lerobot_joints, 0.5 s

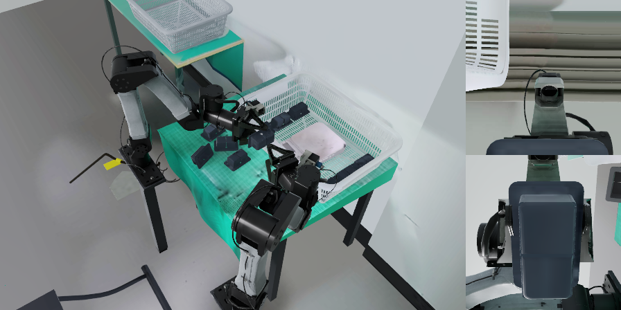R joints 24 94 34 60 -62 89, 275 -29 211, 8 100 0, 0 0 -100, 63. L joints -25 88 27 60 36 -89, 311 55 207, 48 -88 -2, 1 -1 100, 54. Camera -263 -656 1124, 37 56 -74, 84 -55 0
{"right_j1.pos": 23.6, "right_j2.pos": 93.9, "right_j3.pos": 33.5, "right_j4.pos": 59.6, "right_j5.pos": -61.7, "right_j6.pos": 89.5, "right_grip.pos": 68, "left_j1.pos": -24.9, "left_j2.pos": 87.7, "left_j3.pos": 26.7, "left_j4.pos": 59.6, "left_j5.pos": 36.2, "left_j6.pos": -89.3, "left_grip.pos": 58}

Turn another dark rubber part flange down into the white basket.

{"right_j1.pos": 28.7, "right_j2.pos": 98.8, "right_j3.pos": 38.2, "right_j4.pos": 59.8, "right_j5.pos": -56.2, "right_j6.pos": 89.2, "right_grip.pos": 69, "left_j1.pos": -24.9, "left_j2.pos": 87.7, "left_j3.pos": 26.7, "left_j4.pos": 59.7, "left_j5.pos": 36.2, "left_j6.pos": -89.3, "left_grip.pos": 53}
